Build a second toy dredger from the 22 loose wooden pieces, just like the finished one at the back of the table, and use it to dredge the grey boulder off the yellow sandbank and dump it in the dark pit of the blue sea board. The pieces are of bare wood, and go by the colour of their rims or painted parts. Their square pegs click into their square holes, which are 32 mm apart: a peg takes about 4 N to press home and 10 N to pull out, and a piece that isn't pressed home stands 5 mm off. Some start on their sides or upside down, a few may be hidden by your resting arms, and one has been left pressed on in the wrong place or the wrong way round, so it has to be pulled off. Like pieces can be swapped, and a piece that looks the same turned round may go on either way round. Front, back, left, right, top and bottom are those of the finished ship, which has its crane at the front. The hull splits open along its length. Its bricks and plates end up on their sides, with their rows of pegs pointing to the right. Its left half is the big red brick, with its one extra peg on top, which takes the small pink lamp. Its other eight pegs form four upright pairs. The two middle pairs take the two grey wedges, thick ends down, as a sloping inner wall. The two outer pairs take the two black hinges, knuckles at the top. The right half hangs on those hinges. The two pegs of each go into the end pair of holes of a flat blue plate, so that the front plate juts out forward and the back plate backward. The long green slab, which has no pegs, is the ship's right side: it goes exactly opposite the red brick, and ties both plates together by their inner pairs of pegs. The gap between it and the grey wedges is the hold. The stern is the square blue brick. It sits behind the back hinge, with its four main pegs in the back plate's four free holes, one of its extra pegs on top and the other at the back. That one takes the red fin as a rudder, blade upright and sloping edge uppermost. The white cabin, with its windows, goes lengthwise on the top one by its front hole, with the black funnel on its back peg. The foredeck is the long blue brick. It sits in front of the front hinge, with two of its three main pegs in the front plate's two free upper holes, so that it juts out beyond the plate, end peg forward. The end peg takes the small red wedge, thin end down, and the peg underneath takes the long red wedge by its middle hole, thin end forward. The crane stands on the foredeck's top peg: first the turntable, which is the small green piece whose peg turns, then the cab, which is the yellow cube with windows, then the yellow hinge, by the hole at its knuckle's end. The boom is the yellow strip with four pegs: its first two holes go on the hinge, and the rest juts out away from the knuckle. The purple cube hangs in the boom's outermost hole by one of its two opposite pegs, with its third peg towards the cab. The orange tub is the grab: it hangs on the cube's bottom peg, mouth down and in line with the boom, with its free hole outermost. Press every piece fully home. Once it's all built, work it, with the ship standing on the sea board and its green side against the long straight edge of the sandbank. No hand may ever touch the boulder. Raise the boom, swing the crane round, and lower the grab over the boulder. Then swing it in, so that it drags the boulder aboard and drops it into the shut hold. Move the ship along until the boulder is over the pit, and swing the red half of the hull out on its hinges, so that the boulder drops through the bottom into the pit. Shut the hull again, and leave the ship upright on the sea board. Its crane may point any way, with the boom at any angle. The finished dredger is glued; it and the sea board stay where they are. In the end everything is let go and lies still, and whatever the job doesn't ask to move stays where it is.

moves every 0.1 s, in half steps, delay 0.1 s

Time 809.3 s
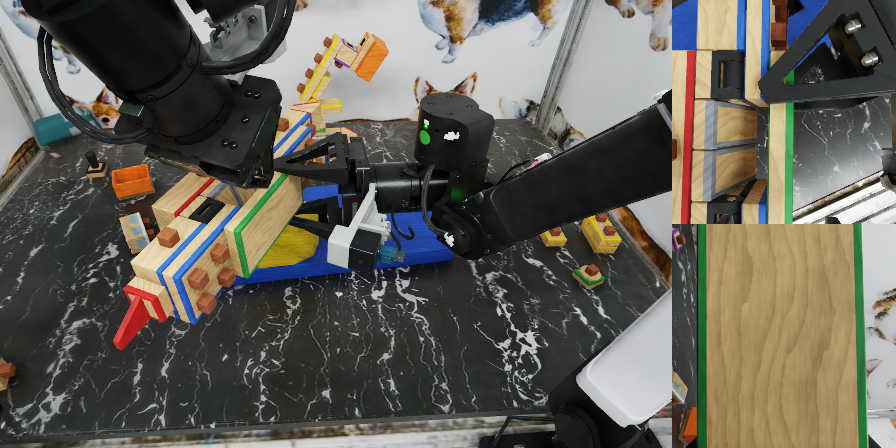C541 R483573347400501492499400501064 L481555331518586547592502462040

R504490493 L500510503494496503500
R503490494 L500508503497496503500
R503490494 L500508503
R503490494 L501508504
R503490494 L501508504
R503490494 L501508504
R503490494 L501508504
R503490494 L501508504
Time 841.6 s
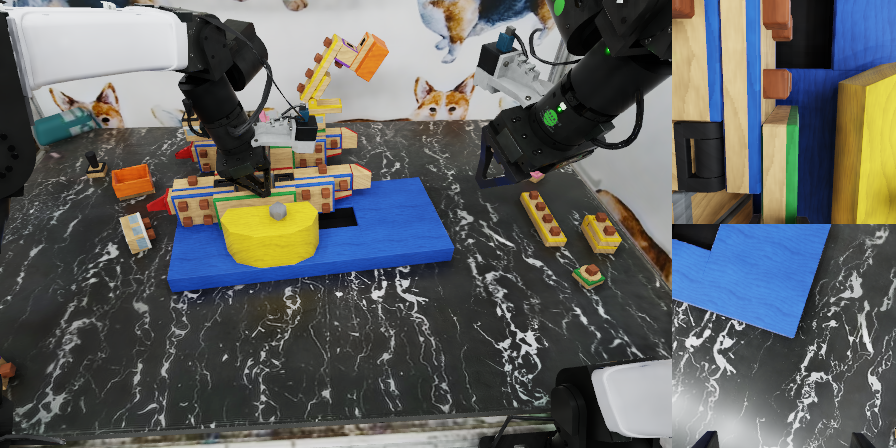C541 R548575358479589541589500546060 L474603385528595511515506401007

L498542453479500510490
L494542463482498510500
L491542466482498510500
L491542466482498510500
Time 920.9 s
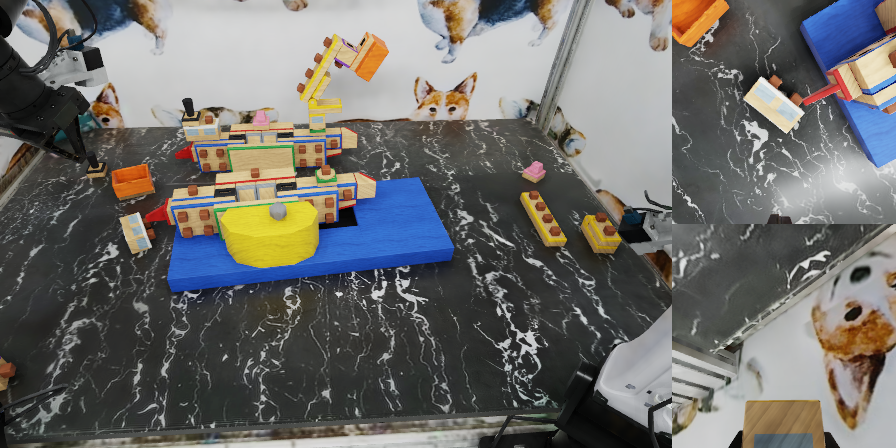C541 R619597336543590493559478577031 L415580375515595528593496464000

R454440559555526517490
R452440562556524520490
R450438563557524522490
R449436565557524524490
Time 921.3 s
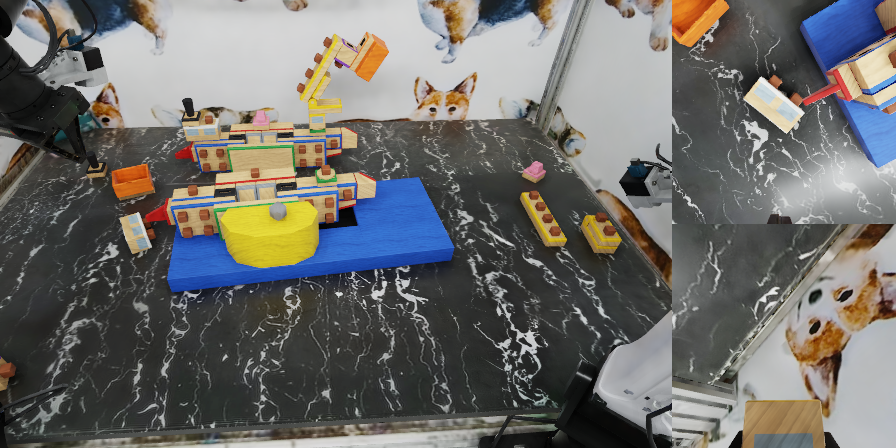C541 R614591343537593509570466563031 L415580375515595528593496464000

R446434565556524526490
R445432566556524529490
R440430565554526533490
R439428563553526534490
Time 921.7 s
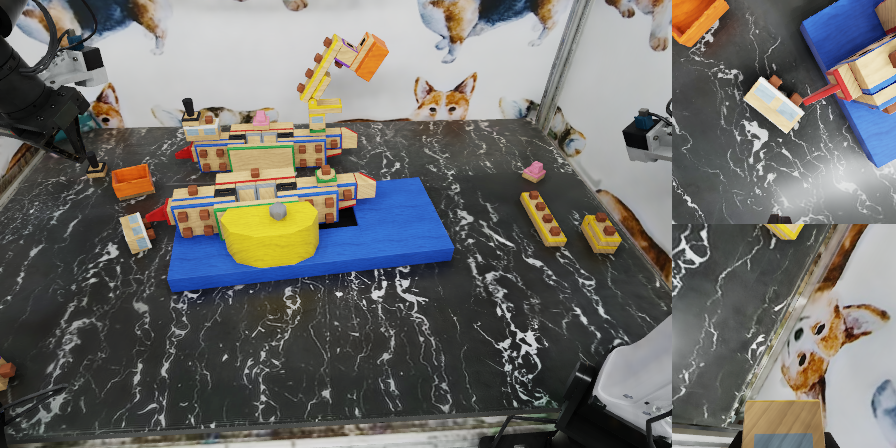C541 R609583351529592525580462546031 L415580375515595528593496464000

R435424562553524537490
R432424562550524540490
R429422559547522543490
R426420559546522544490
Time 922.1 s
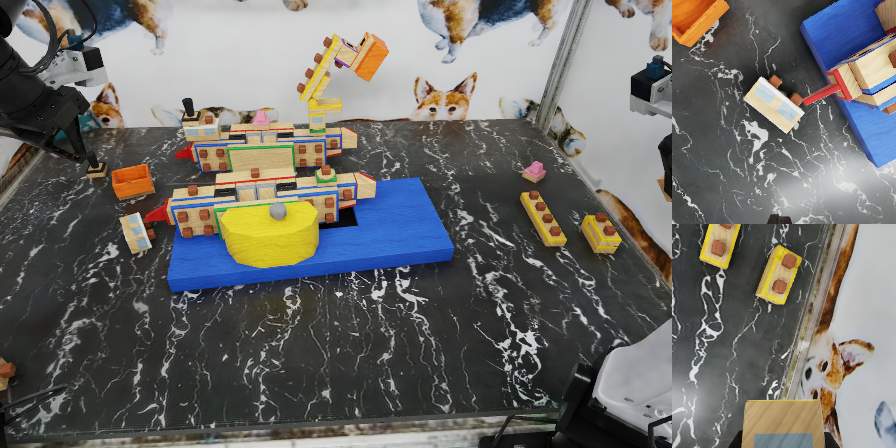C541 R600574359517589542592470527031 L415580375515595528593496464000

R425420555542522549490
R423420554539522552490
R422420552536520555490
R420424551531520557490
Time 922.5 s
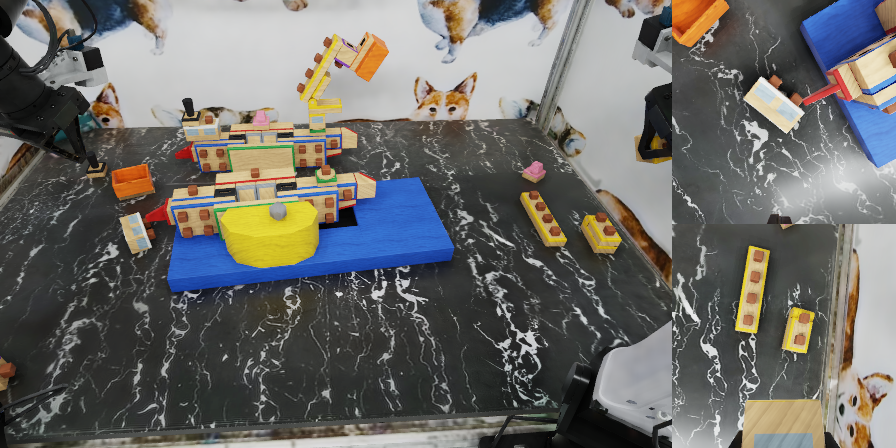C541 R591565366504584554598486513031 L415580375515595528593496464000

R419430550525518560490
R417432548521518562490
R416432544517518563490
R416432541514516563490
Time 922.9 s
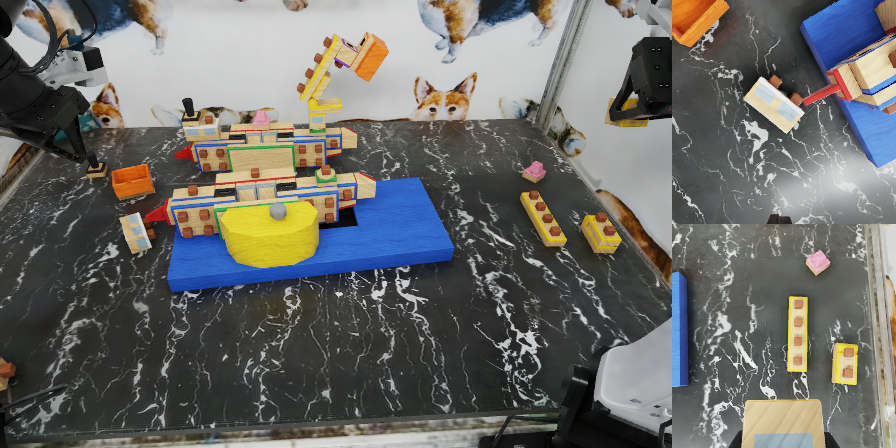C541 R583559371491580560600508504031 L415580375515595528593496464000

R417434540508516564490
R416438538505516564490
R414442537500516564490
R414444534495516562490
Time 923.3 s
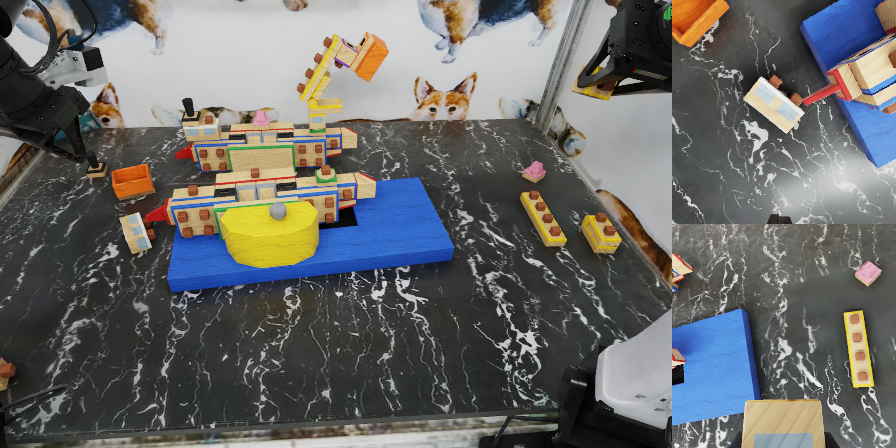C541 R572554377476575561594534495031 L415580375515595528593496464000

R417448534491516561490
R419452533487514560490
R418458530481514557490
R417460528480514556490
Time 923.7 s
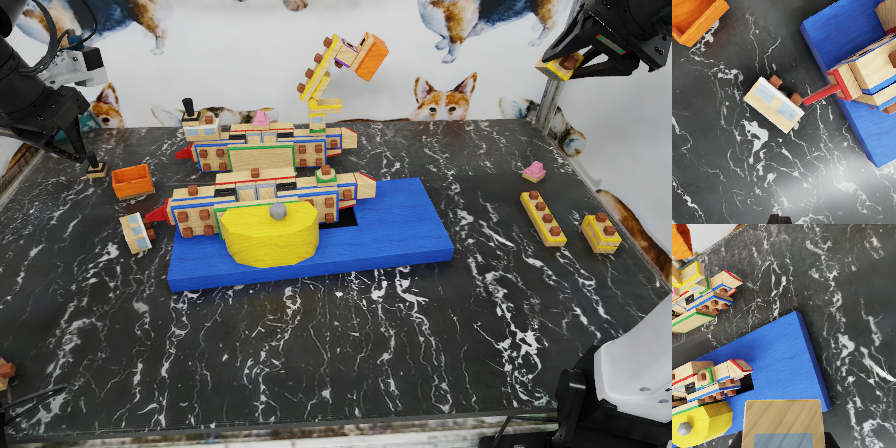C541 R563550382462573557581556483031 L415580375515595528593496464000

R416466527474514553490
R417470526473516551490
R417476528468516547490
R417482526467516546490
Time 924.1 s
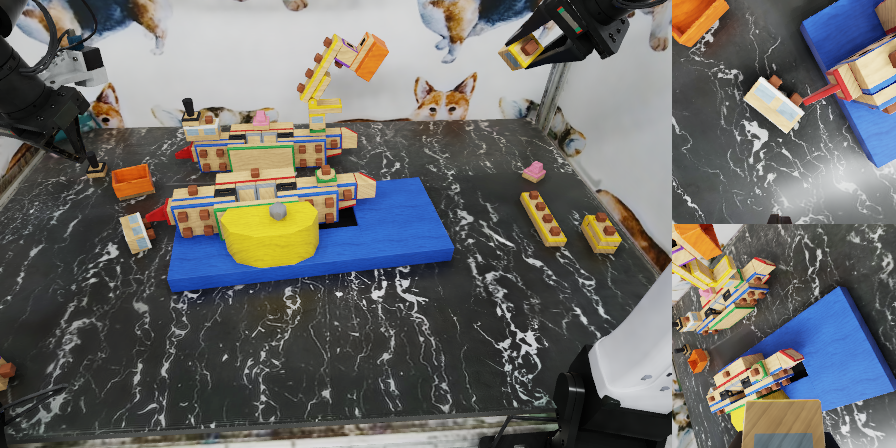C541 R550549388450572548565568465031 L415580375515595528593496464000

R416486524463516542490
R416490521461518540490
R414496523458518538490
R414502520457518533490
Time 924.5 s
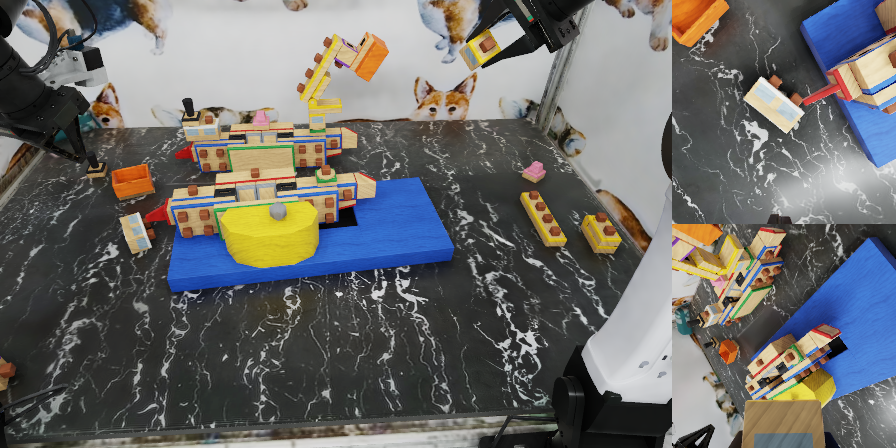C541 R539552392443573537550567446031 L415580375515595528593496464000

R413510519455518529490
R411516517452520526490
R410522513451520522490
R411526511452520518490
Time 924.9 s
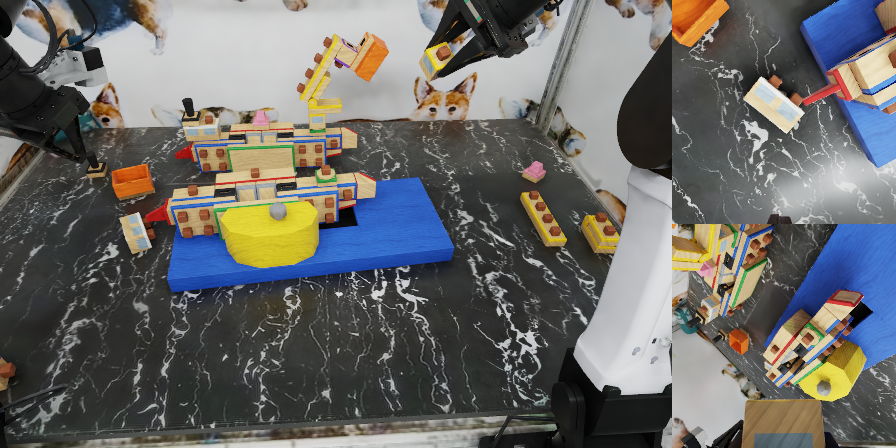C541 R527558396439575523540555427031 L415580375515595528593496464000

R436514505465516513490
R439518502466516509490
R436522503465518508490
R441520504472514506490
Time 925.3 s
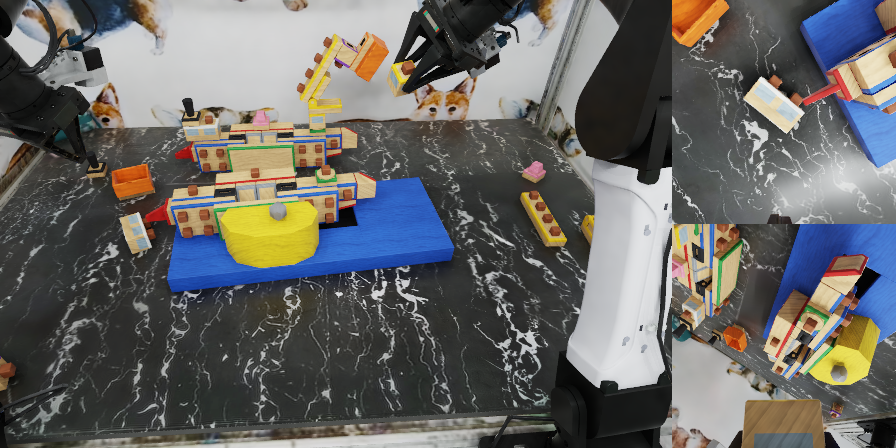C541 R518564396438577514532541415031 L415580375515595528593496464000

R435534501468514502490
R436540500465516499490
R442534502470516499490
R438542495467516496490
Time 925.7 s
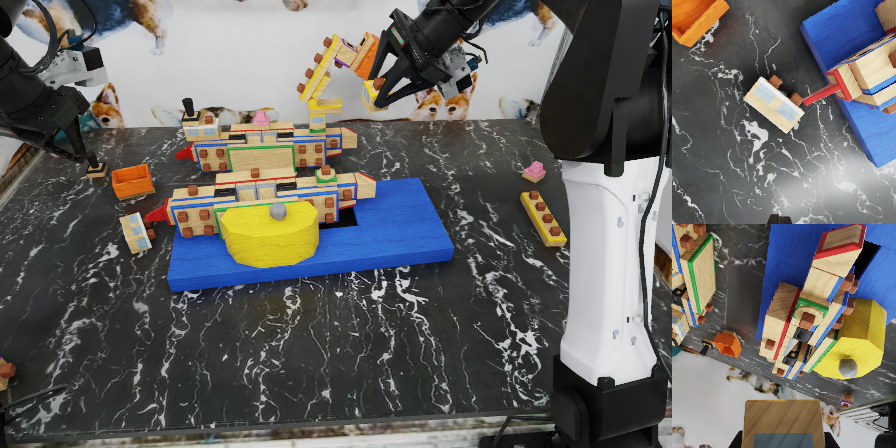C541 R510571397439579505529528408031 L415580375515595528593496464000

R440544493469516495490
R439544494470516493490
R456530494479512496490
R466526495483512495490
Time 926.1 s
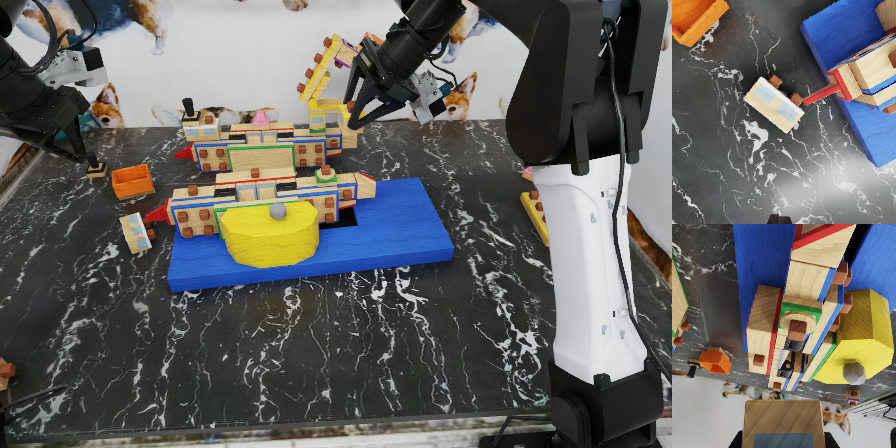C541 R502580396442582496524513404031 L415580375515595528593496464000

R472520495486510495490
R472524495487508496490
R467528494487506496490
R472522492489506497490
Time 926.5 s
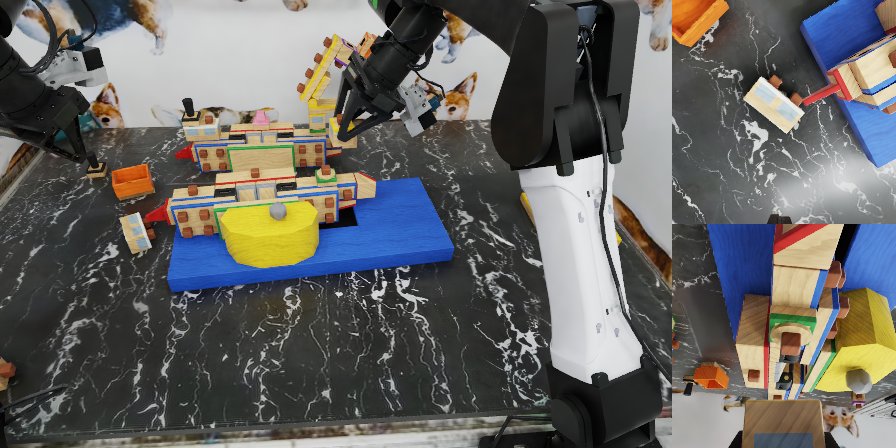C541 R499584395445583493521505402031 L415580375515595528593496464000

R474520495491506497490
R477520498491504497490
R479522496491504497490
R477524495491504497490
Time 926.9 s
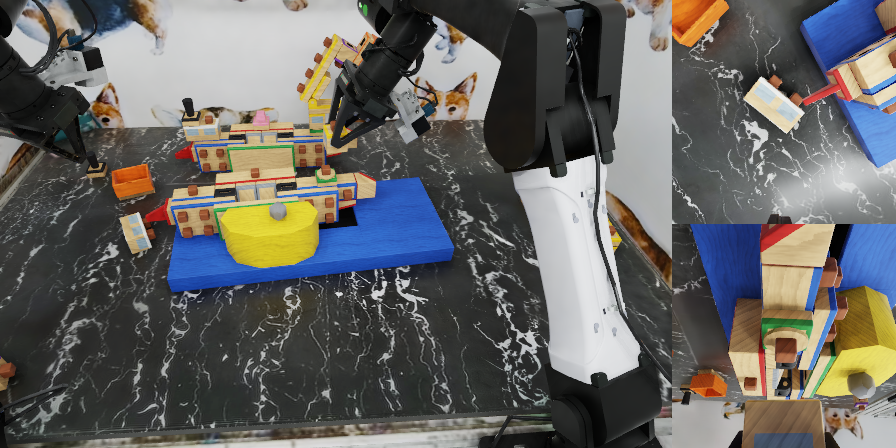C541 R498587395446584491519502402031 L415580375515595528593496464000

R477518495493504499490
R480512495494502500490
R482508496
R486508497
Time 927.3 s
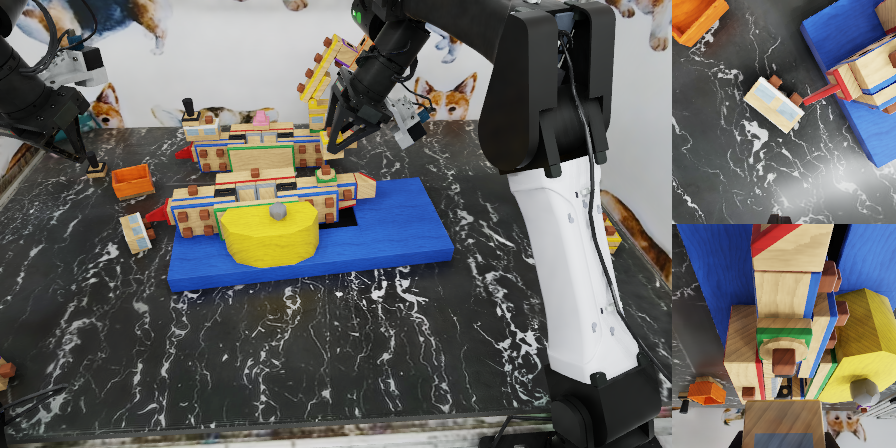C541 R497588395447584491518501402031 L415580375515595528593496464000

R486506497
R486502497
R487502496
R487502496
R487502496
R487502496
R486500497
R487502496
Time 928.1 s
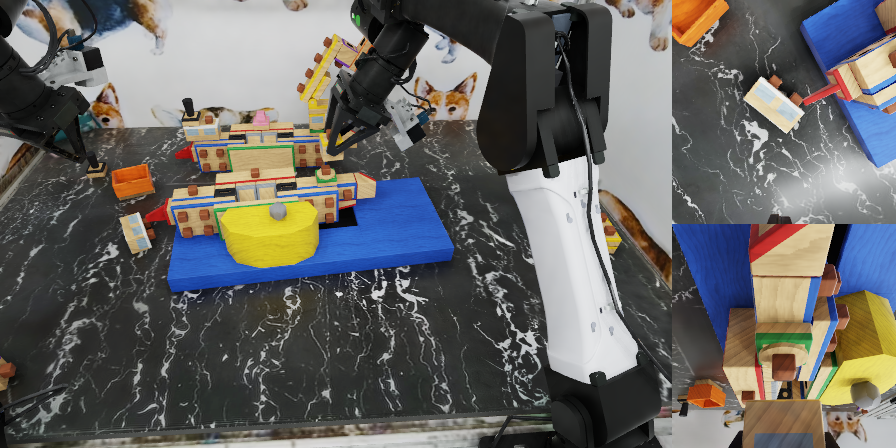C541 R496589394447584490518499402031 L415580375515595528593496464000

R489500497
R492498500
R494498500
R494498500
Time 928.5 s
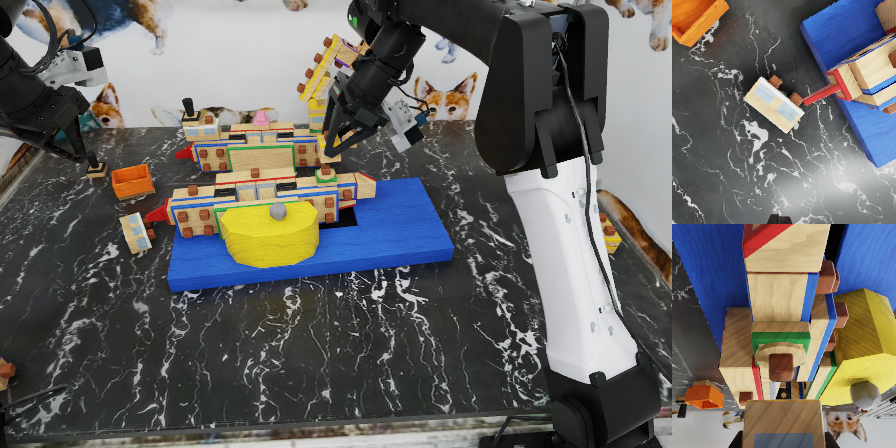C541 R496589394447584489518499402031 L415580375515595528593496464000

R494498500
R494498500
R494498500
R494498500
R494498500
R494498500
R494498500
R494498500
R494498500
R494496500
R496496501
R496496501
R496496501
R497494500
R497494500
R497494500
R497500500501496501490
R496506499501492504490
R496510499501488504490
R496514499501490504490
R496518499500492503490
R497514497500494503490
